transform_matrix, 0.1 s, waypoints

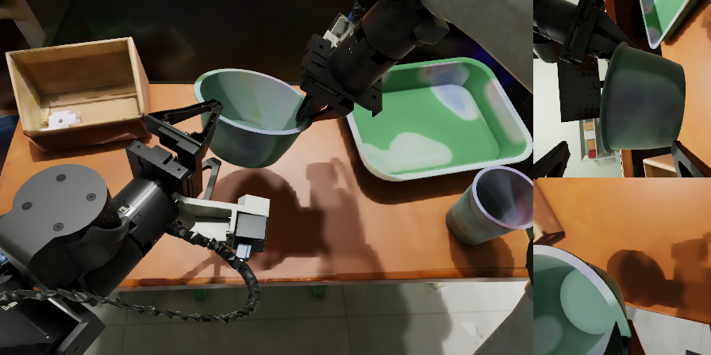R 353 -72 165, 0 45 -89, -22 -87 -44, 6. L 288 43 209, 83 -53 -18, -15 10 -98, 92. Camera 59 -2 562, 45 -4 -89, -3 -100 3
right matrix: 0.975 -0.224 -0.005 0.353 -0.198 -0.872 0.449 -0.072 -0.104 -0.436 -0.894 0.165; gripper: 0.006
left matrix: -0.542 -0.147 0.827 0.288 -0.840 0.098 -0.533 0.043 -0.003 -0.984 -0.177 0.209; gripper: 0.092

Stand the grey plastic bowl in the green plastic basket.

right matrix: 0.976 -0.217 0.003 0.362 -0.196 -0.875 0.443 -0.101 -0.094 -0.433 -0.896 0.164; gripper: 0.000
left matrix: -0.381 -0.394 0.836 0.285 -0.903 -0.034 -0.428 0.086 0.197 -0.919 -0.343 0.215; gripper: 0.093
